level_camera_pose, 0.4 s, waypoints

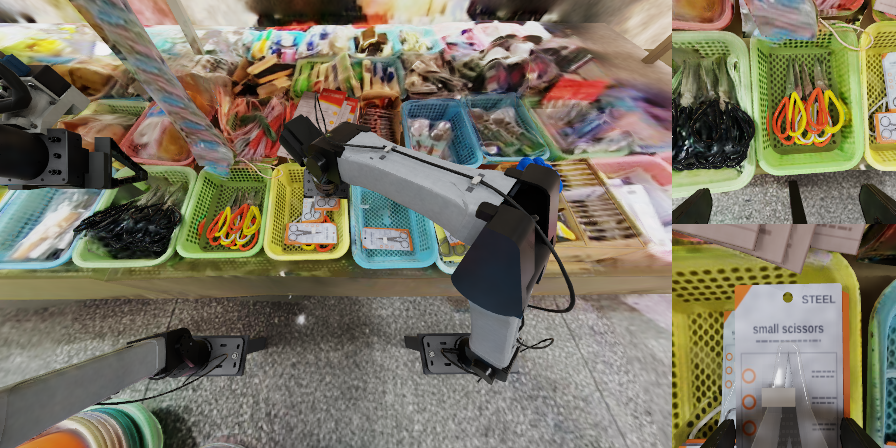R -28 436 334, -5 89 45, 100 5 0, 64. L -365 247 220, 2 88 47, 100 -2 -1, 92. Camera 575, -1 89 46, 100 1 0
R493609333495589545600505500064 L409562305502588547600498499092

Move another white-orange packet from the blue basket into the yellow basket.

R484619334498590544600501501056
